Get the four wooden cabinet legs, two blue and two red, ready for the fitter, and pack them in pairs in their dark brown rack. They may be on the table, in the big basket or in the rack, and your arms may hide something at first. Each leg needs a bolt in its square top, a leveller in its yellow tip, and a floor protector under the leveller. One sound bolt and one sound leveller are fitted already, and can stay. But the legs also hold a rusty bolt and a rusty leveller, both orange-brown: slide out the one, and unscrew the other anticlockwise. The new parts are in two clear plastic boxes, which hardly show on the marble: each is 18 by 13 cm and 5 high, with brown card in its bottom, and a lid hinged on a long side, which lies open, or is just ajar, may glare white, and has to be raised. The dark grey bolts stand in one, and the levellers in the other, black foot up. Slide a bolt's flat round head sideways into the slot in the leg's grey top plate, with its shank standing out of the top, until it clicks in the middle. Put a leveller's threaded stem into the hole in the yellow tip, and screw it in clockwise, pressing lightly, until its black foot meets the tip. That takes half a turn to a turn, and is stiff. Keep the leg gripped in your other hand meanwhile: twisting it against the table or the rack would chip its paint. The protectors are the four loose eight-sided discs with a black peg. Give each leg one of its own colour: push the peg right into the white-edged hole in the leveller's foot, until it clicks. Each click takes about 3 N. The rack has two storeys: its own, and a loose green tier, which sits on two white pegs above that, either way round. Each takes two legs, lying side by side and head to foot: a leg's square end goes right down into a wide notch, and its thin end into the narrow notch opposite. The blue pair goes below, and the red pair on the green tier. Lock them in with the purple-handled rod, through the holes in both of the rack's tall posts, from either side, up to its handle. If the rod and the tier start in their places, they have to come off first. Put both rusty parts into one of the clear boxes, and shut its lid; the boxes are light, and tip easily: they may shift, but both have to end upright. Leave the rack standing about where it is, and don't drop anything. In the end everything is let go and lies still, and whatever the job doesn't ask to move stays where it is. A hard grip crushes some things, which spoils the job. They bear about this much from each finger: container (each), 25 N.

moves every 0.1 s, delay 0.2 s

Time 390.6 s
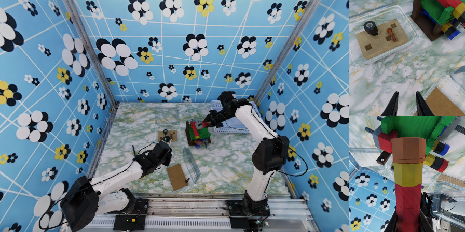C550 R542675376434575506535538414026 L492701342533573560589497454022

L517496462505524495500
L515497468504521496500
L520496468504522495500
L523497466505524495500
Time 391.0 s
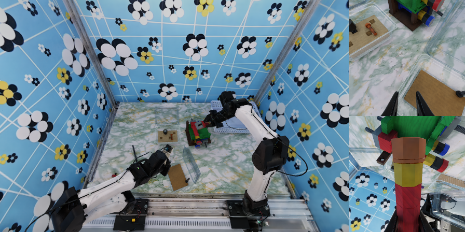C550 R542675376434575506535538414026 L494702331546570554578497437022

L528502460505528495500
L533501461506529493500
L528495475505521493500
L531494481505519492500
